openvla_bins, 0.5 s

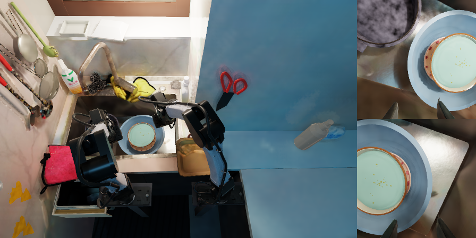R -94 22 1074, -24 28 93, 91 -28 32, 41. L -312 92 1003, -1 18 98, 91 -40 8, 42. Camera 1134, 3 -51 -86

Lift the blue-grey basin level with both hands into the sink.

128 128 128 128 128 128 117 128 128 128 129 128 128 117
